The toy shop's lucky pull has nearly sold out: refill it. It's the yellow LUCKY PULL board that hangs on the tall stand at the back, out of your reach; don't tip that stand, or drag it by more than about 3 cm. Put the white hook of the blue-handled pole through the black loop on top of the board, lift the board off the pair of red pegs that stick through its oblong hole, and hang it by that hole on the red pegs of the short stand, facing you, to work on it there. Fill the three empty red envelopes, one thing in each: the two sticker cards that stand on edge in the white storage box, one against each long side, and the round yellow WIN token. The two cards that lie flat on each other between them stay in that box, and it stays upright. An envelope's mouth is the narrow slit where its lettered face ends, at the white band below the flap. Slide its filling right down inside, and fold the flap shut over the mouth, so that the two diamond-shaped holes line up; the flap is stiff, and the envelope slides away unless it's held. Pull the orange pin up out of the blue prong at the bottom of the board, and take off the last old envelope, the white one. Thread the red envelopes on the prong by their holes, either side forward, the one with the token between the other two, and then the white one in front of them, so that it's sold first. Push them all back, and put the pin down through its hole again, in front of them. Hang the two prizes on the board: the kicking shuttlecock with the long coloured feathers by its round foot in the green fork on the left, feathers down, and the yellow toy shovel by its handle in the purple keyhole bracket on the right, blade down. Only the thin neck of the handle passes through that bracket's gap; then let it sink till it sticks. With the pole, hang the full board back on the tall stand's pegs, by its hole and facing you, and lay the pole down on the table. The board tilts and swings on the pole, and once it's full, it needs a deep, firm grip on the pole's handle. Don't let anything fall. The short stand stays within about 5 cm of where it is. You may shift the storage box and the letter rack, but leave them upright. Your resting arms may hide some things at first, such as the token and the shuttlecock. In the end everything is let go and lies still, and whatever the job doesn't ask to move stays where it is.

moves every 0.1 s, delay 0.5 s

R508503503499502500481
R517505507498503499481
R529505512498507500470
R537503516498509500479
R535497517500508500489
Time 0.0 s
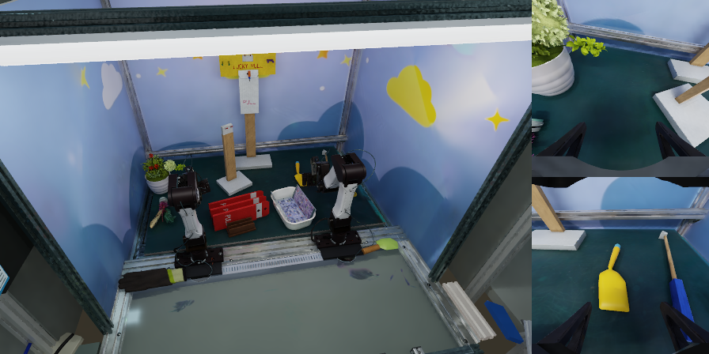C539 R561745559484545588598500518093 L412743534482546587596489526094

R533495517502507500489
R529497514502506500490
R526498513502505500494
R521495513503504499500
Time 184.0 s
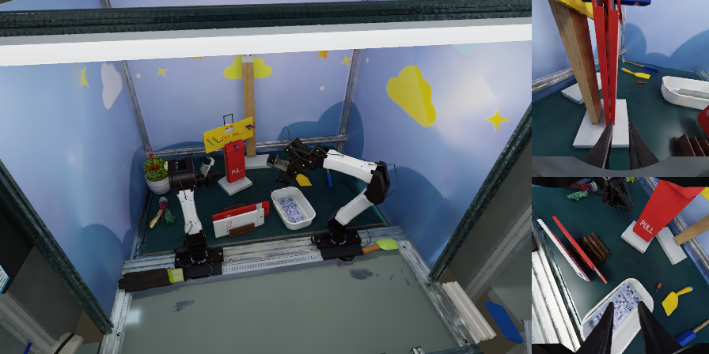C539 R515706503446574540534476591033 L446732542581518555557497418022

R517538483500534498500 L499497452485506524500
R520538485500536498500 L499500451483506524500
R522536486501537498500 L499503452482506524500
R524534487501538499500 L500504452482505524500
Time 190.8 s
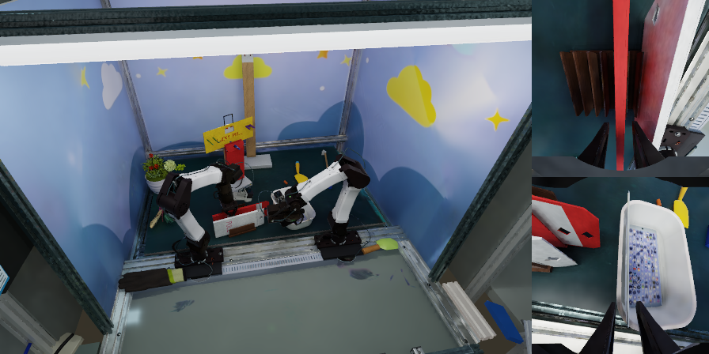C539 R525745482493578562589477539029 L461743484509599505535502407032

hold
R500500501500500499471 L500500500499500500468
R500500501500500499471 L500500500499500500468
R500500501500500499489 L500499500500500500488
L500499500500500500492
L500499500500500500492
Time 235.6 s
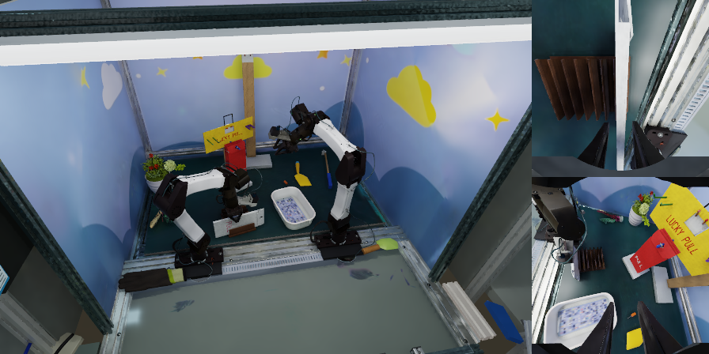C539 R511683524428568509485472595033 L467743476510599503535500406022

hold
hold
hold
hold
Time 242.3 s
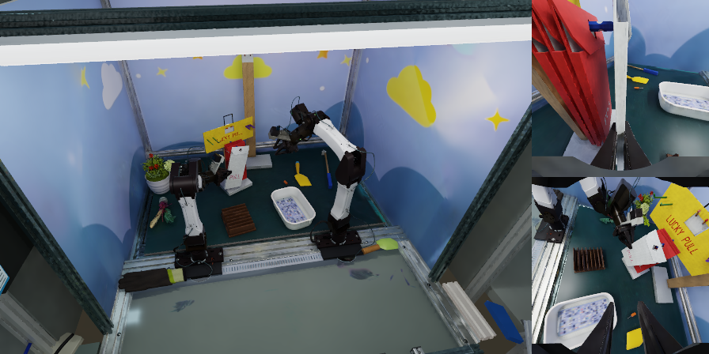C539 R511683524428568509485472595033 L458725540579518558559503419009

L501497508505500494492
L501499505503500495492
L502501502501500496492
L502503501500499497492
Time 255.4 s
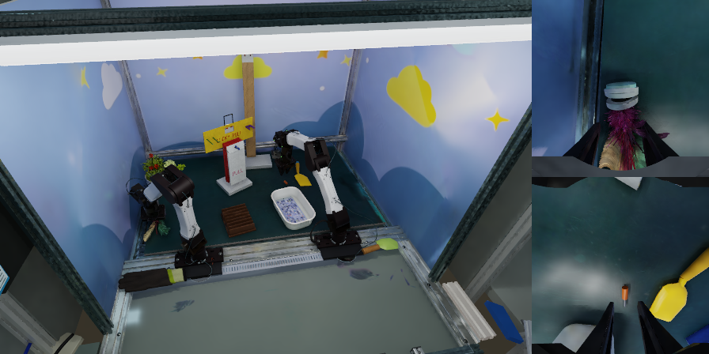C539 R526751569495600508585500553033 L369762494480590539597512523056

R505505483492500497500
R504505485493500497500
R502504489495500498500
R501503492497500499500
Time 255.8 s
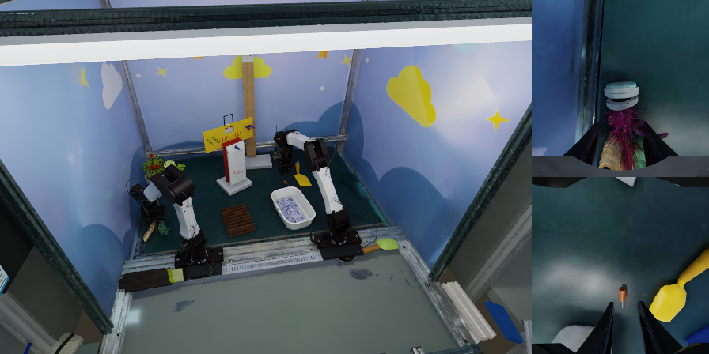C539 R527752570496600507585500552033 L369762494480590539597512523056

R500501496
R500501498
hold
hold
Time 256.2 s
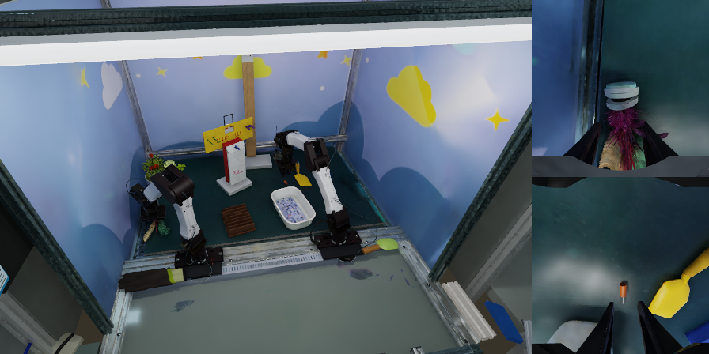C539 R528752567498600502585500552033 L369762494480590539597512523056

hold
hold
hold
hold
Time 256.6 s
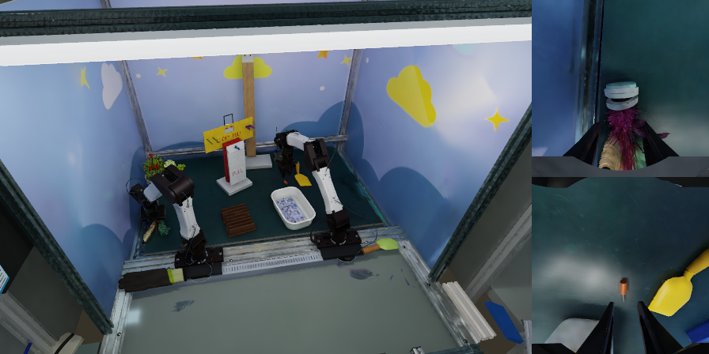C539 R528753566499600500585501552033 L369762494480590539597512523056

hold
R495506504502501501500 L500500500500500499495
R492513506503501502500 L500500500500501500495
R493513506503501502500 L500499500500501500490
R494515506503501502500 L500499500500500500490
R494514505503501501500 L500499500500500500490
R495515503 L500499500500500500490
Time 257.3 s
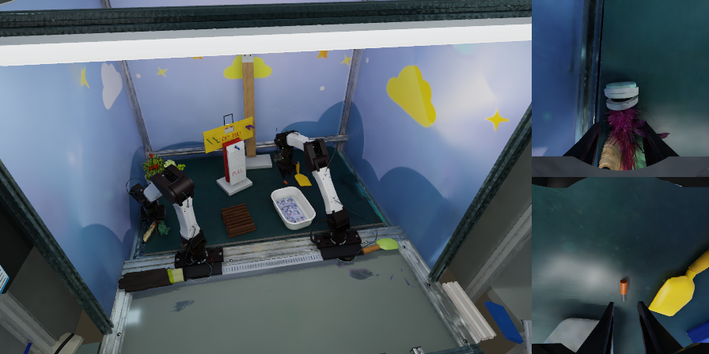C539 R529753566500600499585501552033 L369762494480590539597512523055

R495511503 L500499500500500500490
R496509503501500501500 L500499500500500500490
R498508502 L500499500500500500490
R500510501499500500500 L500499500500500500490
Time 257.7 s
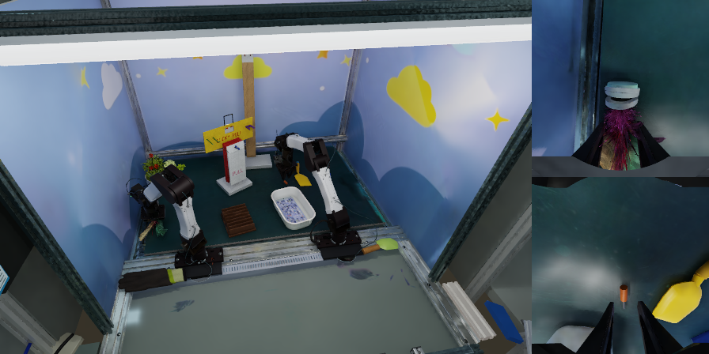C539 R528757566499600500586501552033 L369762494480590539597511523041

R501511499 L500499500500500500495
R501510500 L499499500500500500495
R501508500 L499499500500500500495
R500506501 L500499500500500500505
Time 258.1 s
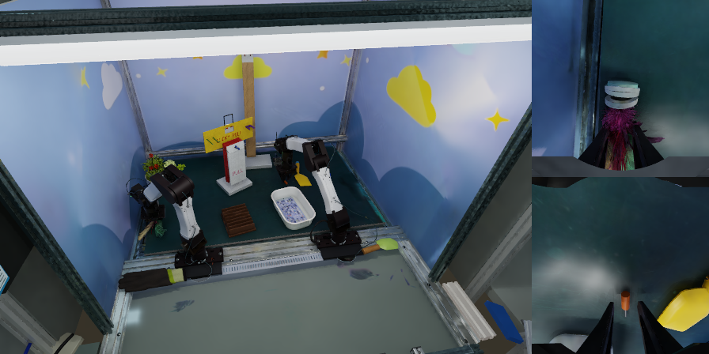C539 R528760566499600501586500551033 L369762494481590538597511523030

R499503502
R498502502
R499502502
R499502502
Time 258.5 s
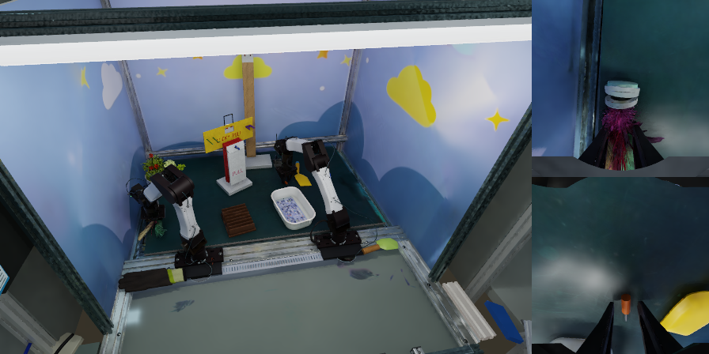C539 R528762565499600500586501551033 L369762494481590538597511523030

R499502502
R499502501
R499502501
hold
hold
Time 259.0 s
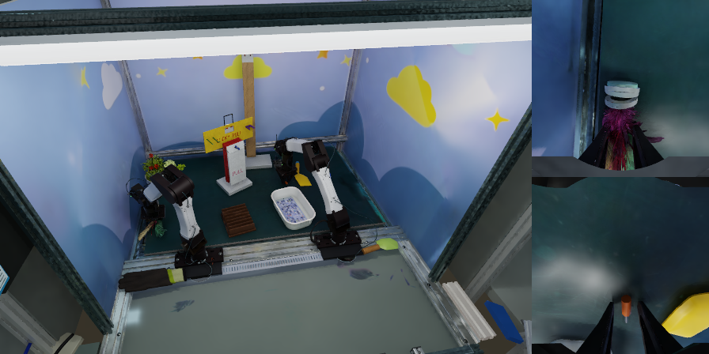C539 R528763565499600500586501551033 L369762494481590538597511523030

hold
hold
hold
hold
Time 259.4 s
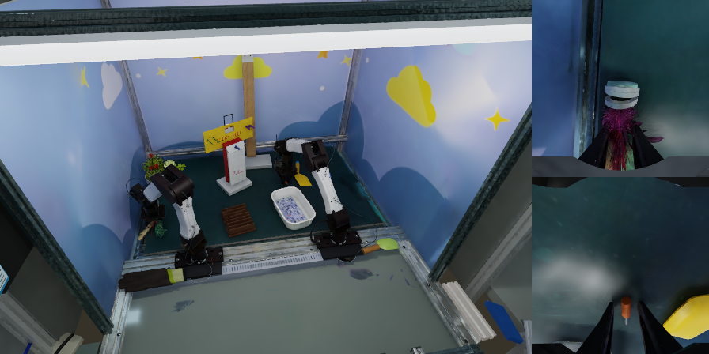C539 R528763565499600500586501551033 L369762494481590538597511523030

hold
hold
hold
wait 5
R500500500499499500495
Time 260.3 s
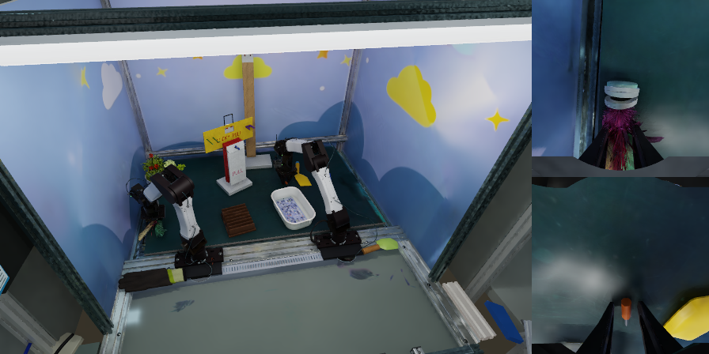C539 R528763566499600500586501551033 L369762494481590538597511523030

R500500500499499500495
R500500499499500500493
R500501497499500499493
R501501497499500499493
R502501497499500499493
R502501498499500500493
R502501498499500500493
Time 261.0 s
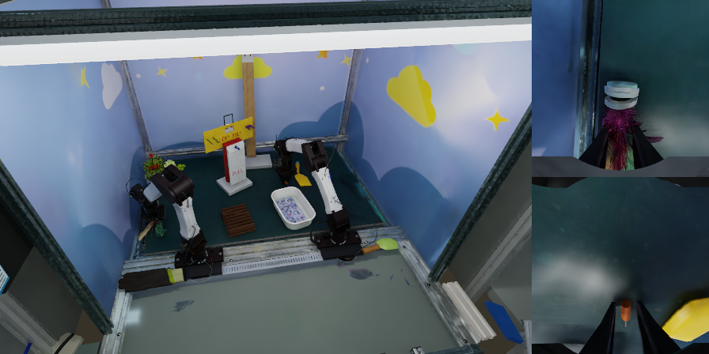C539 R528763567499600501586500552028 L369762494481590538597511523030

R501500498499500500493
R500501498499500500494
R500501498500500500495
R500501498500500500495
